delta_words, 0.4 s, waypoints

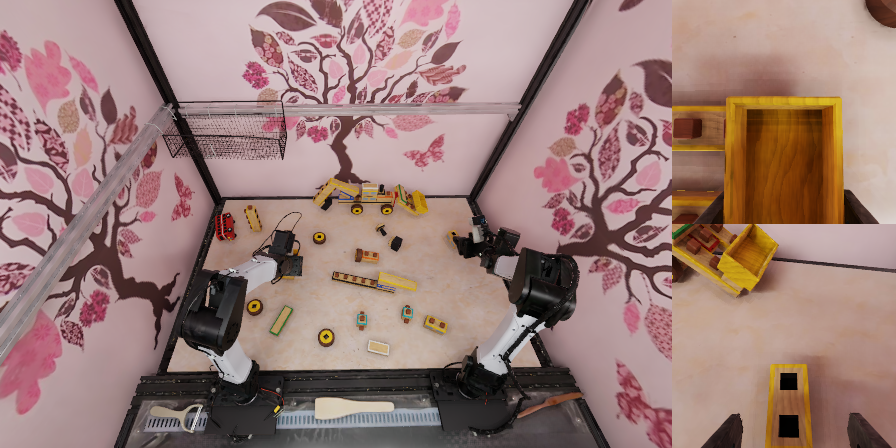R 473 811 599, -20 48 85, 97 -1 24, 59. L -166 843 498, 3 87 50, 100 1 -6, 58. Camera 887, 0 77 63, 100 0 0

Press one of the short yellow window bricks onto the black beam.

R left 7 down 19 away 34 tipaway 0 open 1 L right 3 up 8 away 2 tipaway 1 tipright 1 open 22
